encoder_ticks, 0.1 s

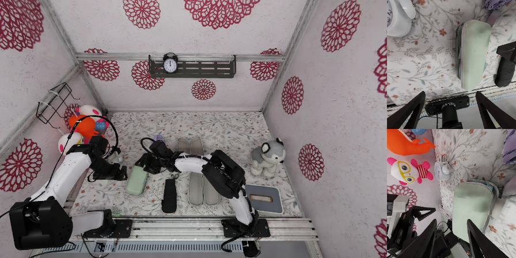R joints 55 118 77 3 -24 75, 255 188 111, 9 83 -55, -7 -54 -84, 54. L joints 4 71 53 -70 9 9, 192 291 119, 4 -15 -99, -11 -98 14, 93. Camera -140 -68 862, 65 -1 -76, 0 -100 0
2673,3387,2928,2087,1774,2905,54,2095,2858,2656,1246,2150,2152,93

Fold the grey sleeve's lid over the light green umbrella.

2653,3328,2889,2062,1761,2888,62,2096,2856,2670,1233,2144,2160,93
